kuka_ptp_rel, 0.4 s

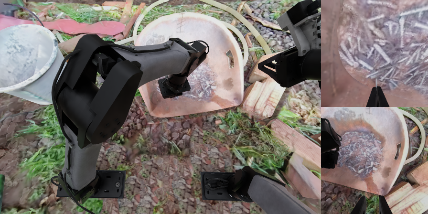R joints -22 69 68 -57 -28 -38, 298 -259 275, 60 28 -75, 41 -91 -1, 19. L joints -41 127 93 -56 -5 -59, 325 -31 46, 7 8 -99, 30 -95 -5, 1. Camera 53 0 590, 37 2 -93, 2 -100 -2

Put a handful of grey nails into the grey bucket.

R: GRIP(19.7)
L: PTP_REL {A1 -0.06, A2 0.20, A3 -0.28, A4 0.33, A5 -0.24, A6 -0.17}
L: GRIP(0.0)
